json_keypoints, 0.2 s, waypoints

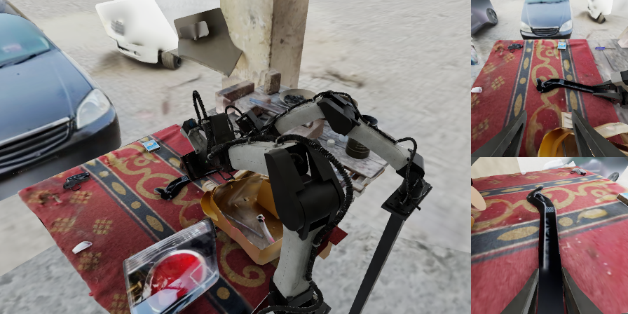R 543 31 13, 24 82 -52, 96 -28 0, 33. L 447 229 191, 81 1 -59, 1 -100 -1, 65. Camera -166 640 758, 58 -55 -60, -69 -73 0
{"right": {"points": [514.6, -67.4, 75.3, 518.1, 38.5, 13.1, 568.7, 23.8, 13.3]}, "left": {"points": [349.5, 227.4, 261.4, 446.8, 186.1, 190.4, 446.3, 271.0, 191.2]}}

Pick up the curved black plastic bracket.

{"right": {"points": [508.9, -67.1, 117.1, 532.5, 36.6, 57.0, 574.3, 18.1, 58.8]}, "left": {"points": [351.0, 227.1, 269.4, 449.8, 184.0, 201.8, 450.4, 268.5, 201.7]}}
